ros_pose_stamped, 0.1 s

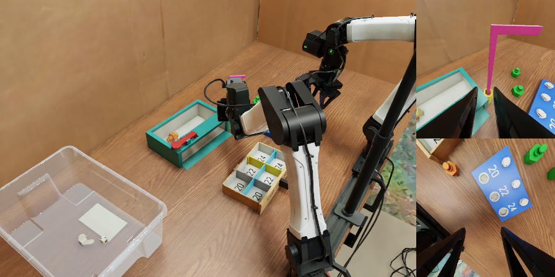R 223 -282 138, 4 8 -100, 84 -55 -1, 59. L 453 -100 134, 65 -67 -34, -72 -70 0, 27. Camera -44 666 779, 46 -60 -66, -79 -61 0
right_pose: {position: {x: 0.2229, y: -0.2822, z: 0.1376}, orientation: {x: -0.879, y: -0.475, z: -0.038, w: 0.023}}
right_gripper: {position: 0.0593}
left_pose: {position: {x: 0.4528, y: -0.1004, z: 0.1338}, orientation: {x: 0.756, y: -0.318, z: 0.527, w: 0.224}}
left_gripper: {position: 0.0271}

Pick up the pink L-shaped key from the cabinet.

right_pose: {position: {x: 0.2229, y: -0.2824, z: 0.1374}, orientation: {x: -0.879, y: -0.475, z: -0.038, w: 0.023}}
right_gripper: {position: 0.0597}
left_pose: {position: {x: 0.4542, y: -0.1086, z: 0.1284}, orientation: {x: 0.768, y: -0.305, z: 0.525, w: 0.203}}
left_gripper: {position: 0.0260}
